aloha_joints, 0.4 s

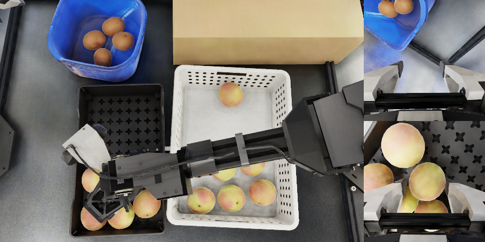R joints 8 45 -29 -1 65 52, -82 111 34, -2 16 -99, 73 -68 -12, 60. L joints 60 -33 47 2 46 124, 246 322 187, 44 -25 -86, -33 85 -42, 61. Camera -127 -1 691, 28 -3 -96, -1 -100 2
[1.053, -0.583, 0.817, 0.027, 0.805, 2.171, 1.00, 0.145, 0.789, -0.501, -0.012, 1.134, 0.906, 0.99]

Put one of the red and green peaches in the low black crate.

[1.065, -0.578, 0.825, 0.021, 0.804, 2.173, 0.99, 0.145, 0.789, -0.501, -0.012, 1.134, 0.908, 1.00]
